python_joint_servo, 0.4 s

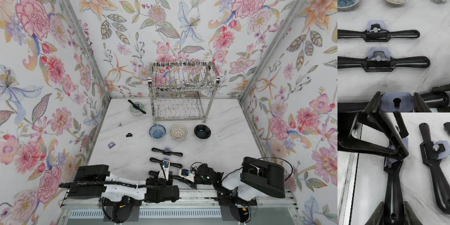R joints 65 89 7 50 -13 -9, 100 -10 13, 16 83 -53, 98 -17 2, 26. L joints -91 75 27 -18 -47 -67, 120 68 51, 73 -28 -62, -28 -95 10, 43. Camera -113 69 887, 62 -1 -78, 0 -100 1
right.servo_j([1.127, 1.552, 0.121, 0.870, -0.226, -0.157])
right.gripper.move(0.026)
left.servo_j([-1.580, 1.303, 0.463, -0.313, -0.814, -1.163])
left.gripper.move(0.043)

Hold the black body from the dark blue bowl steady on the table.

right.servo_j([1.129, 1.583, 0.118, 0.904, -0.221, -0.154])
right.gripper.move(0.038)
left.servo_j([-1.561, 1.337, 0.402, -0.172, -0.806, -1.138])
left.gripper.move(0.030)
